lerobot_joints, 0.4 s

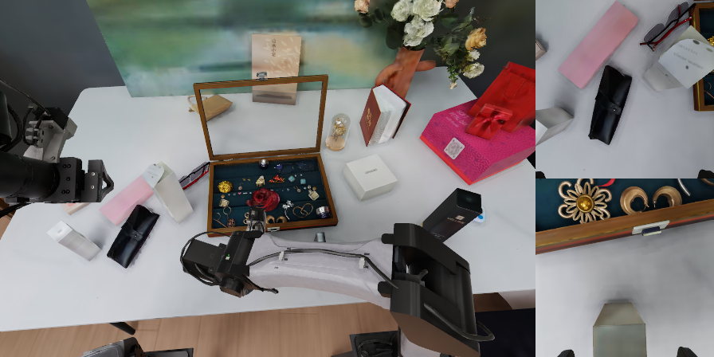R joints 68 107 78 -57 31 77, 205 19 77, 48 -14 -87, -19 -98 5, 65. L joints 12 76 98 -83 7 12, 280 321 302, 48 -1 -88, -3 -100 0, 92. Camera -13 0 696, 58 -3 -82, -7 -100 -2
{"right_j1.pos": 68.4, "right_j2.pos": 107.0, "right_j3.pos": 77.8, "right_j4.pos": -56.7, "right_j5.pos": 30.6, "right_j6.pos": 77.5, "right_grip.pos": 70, "left_j1.pos": 11.7, "left_j2.pos": 76.5, "left_j3.pos": 98.1, "left_j4.pos": -83.0, "left_j5.pos": 6.9, "left_j6.pos": 11.6, "left_grip.pos": 100}

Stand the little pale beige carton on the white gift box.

{"right_j1.pos": 67.0, "right_j2.pos": 106.2, "right_j3.pos": 74.7, "right_j4.pos": -50.8, "right_j5.pos": 29.6, "right_j6.pos": 74.4, "right_grip.pos": 69, "left_j1.pos": 11.7, "left_j2.pos": 76.5, "left_j3.pos": 98.1, "left_j4.pos": -83.0, "left_j5.pos": 6.9, "left_j6.pos": 11.6, "left_grip.pos": 100}
